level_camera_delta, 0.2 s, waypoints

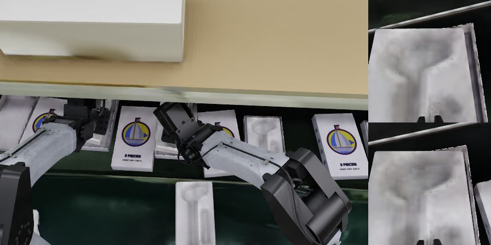R -17 781 423, -13 75 65, 96 25 -10, 10. L -259 771 454, -15 77 62, 95 28 -12, 10. Camera 857, -1 88 48, 100 1 0

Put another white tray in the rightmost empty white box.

R498500502501500501497 L502499501501501500498
